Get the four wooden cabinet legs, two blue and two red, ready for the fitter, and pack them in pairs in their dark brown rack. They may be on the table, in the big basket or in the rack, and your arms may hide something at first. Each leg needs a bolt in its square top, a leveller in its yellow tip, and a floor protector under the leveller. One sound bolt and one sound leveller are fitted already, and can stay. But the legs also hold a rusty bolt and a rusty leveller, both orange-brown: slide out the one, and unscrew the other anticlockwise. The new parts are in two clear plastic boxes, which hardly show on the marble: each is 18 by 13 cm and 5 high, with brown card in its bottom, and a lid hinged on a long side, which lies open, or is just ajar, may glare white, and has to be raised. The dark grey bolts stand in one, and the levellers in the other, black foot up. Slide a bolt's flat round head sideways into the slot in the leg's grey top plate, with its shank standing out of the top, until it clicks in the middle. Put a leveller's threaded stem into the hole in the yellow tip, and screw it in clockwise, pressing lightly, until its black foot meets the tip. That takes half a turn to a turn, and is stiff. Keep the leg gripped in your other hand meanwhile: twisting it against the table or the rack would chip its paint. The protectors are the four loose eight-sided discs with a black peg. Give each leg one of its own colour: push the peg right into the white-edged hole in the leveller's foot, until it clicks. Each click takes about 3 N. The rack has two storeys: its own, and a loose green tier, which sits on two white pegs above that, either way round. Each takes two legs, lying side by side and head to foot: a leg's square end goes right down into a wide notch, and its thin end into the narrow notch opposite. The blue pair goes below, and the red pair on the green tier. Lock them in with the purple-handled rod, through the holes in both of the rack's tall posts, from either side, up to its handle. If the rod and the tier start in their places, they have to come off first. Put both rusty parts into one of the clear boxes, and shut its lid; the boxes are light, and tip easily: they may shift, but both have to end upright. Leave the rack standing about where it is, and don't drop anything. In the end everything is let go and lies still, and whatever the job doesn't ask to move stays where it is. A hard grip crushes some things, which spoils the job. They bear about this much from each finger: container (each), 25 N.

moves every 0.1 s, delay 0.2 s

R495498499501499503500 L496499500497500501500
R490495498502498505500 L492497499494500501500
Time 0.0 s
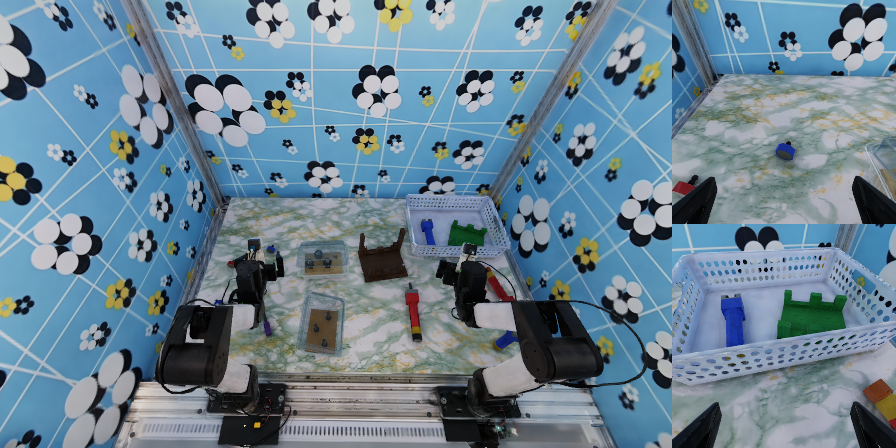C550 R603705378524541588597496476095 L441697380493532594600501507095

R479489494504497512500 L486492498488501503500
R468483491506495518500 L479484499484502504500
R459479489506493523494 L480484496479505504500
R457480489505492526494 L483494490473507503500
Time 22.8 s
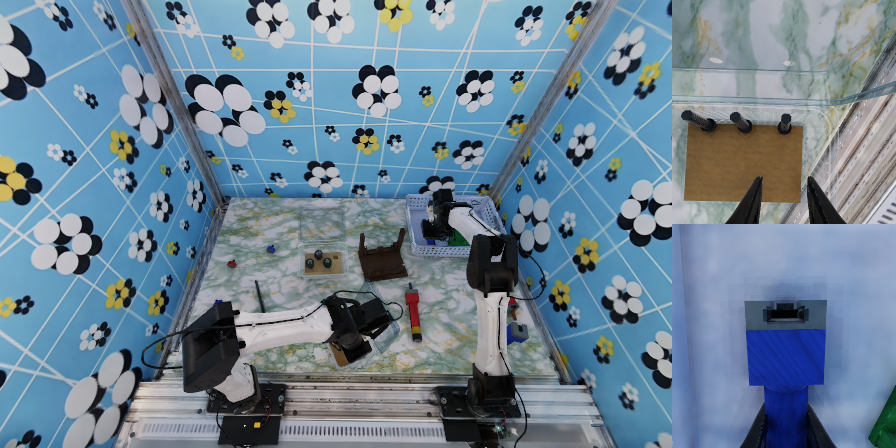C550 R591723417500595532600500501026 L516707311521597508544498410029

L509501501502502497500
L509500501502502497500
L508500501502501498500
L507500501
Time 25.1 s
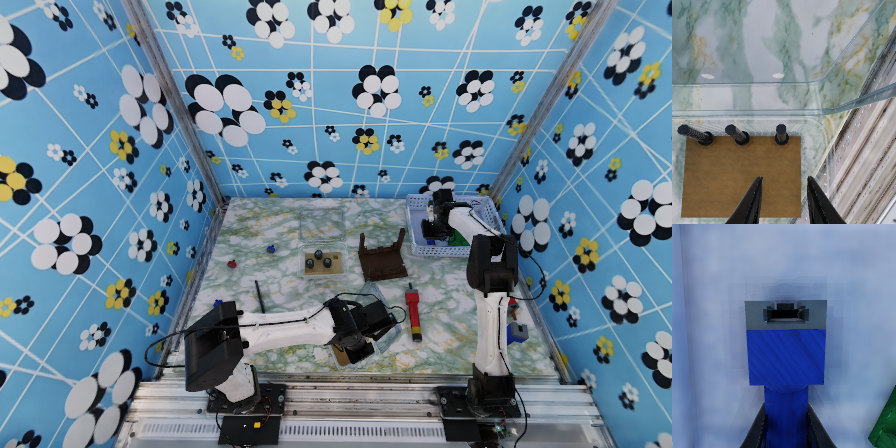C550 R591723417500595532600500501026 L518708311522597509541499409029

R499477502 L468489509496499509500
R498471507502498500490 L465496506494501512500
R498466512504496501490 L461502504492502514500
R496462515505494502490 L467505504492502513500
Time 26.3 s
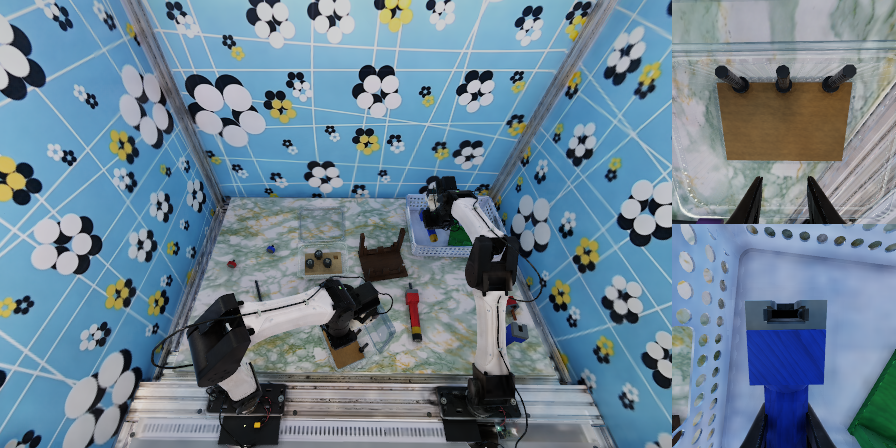C550 R588712421493594534599502514026 L503708317501600501541501409029

R465427495521480505490 L496501497
R469433501520483505490 L497501498
R467435499521482505490 L498501498
R466440493521480505490 L498501499
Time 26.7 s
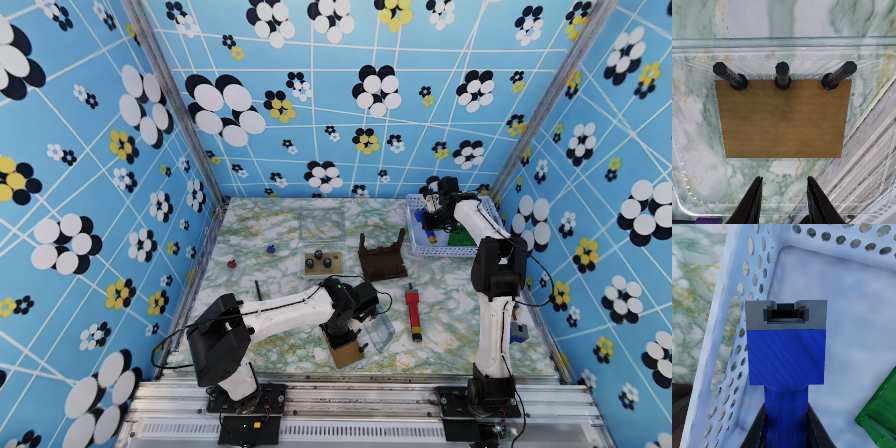C550 R583705417485591540596504528026 L502708316501600500541499409029

R462443483521478505490 L498500499
R458437482524475505490
R457434484527475505490
R458434484527475505490
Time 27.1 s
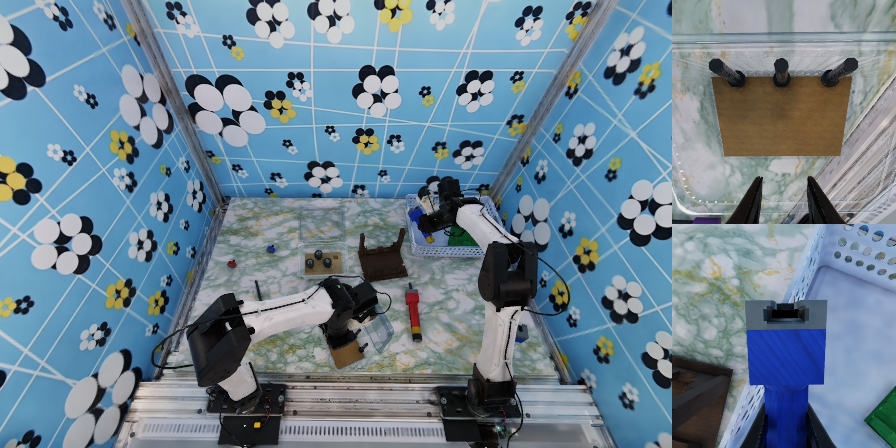C550 R576700410476586544590503543026 L502708316500600499541499409029

R460439482527476505490
R461443481526476505490
R462446478526477505490
R462446477526476505490
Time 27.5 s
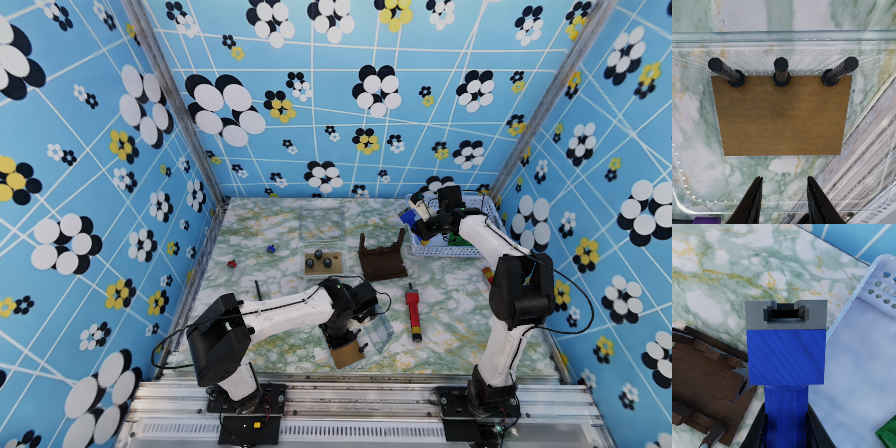C550 R567693403464578551580498560026 L502708316500600499541499409029

R462447473527476505490
R462447471528475506490
R463450468529475506490
R463451467530475506490
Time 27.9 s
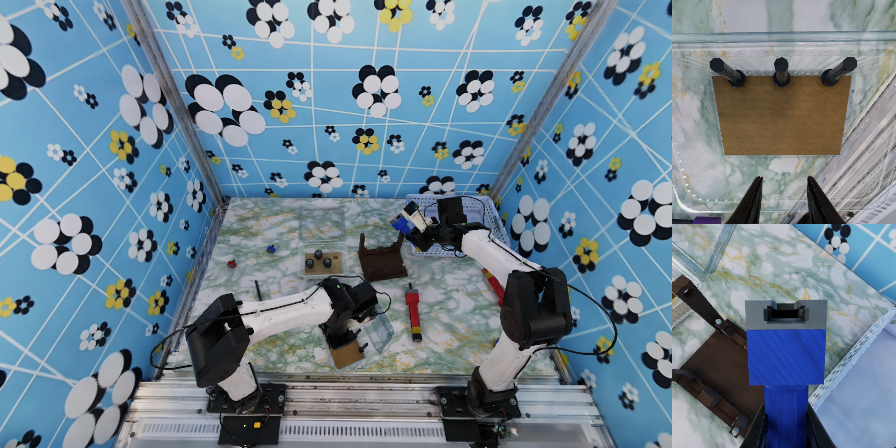C550 R560690393453570553567490574026 L502708316500600499541499409029

R465454465530475505490
R467456463531475505490
R471460461531476505490
R474464461530477506490
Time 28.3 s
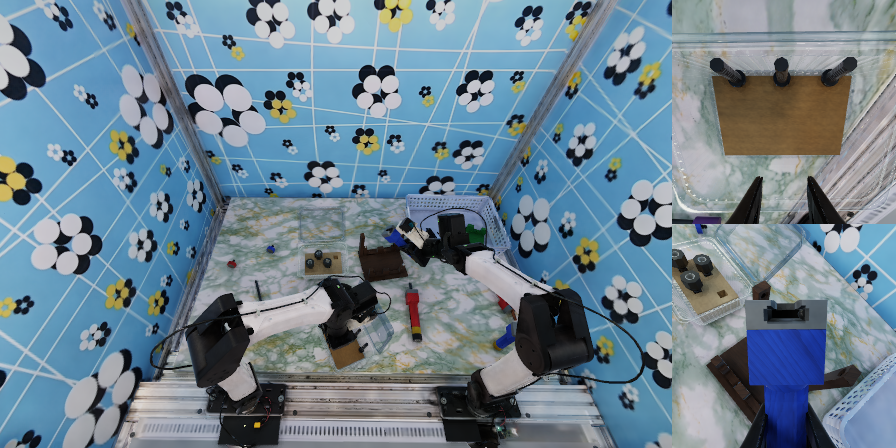C550 R552688380441560553551478583026 L502708316500600499541499409029

R478464472526481506490
R483466477524484505490
R487468481523486505490
R489472479521488505490
